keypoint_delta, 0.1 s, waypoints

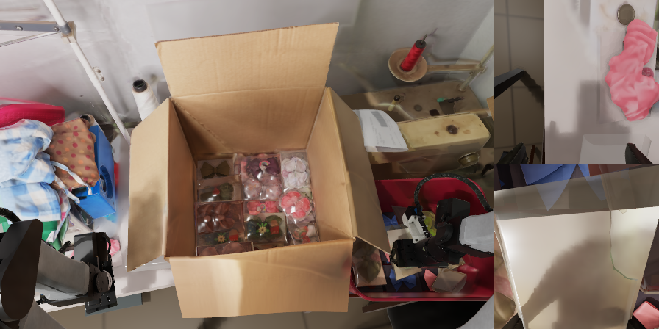R 406 901 191, -10 99 7, 99 10 2, 71. L -362 877 127, -30 94 15, -23 -23 95, 75. Camera 965, -1 89 46, 100 1 0

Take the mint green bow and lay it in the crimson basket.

R496507489484497488509502485 L495511497482485511480498504
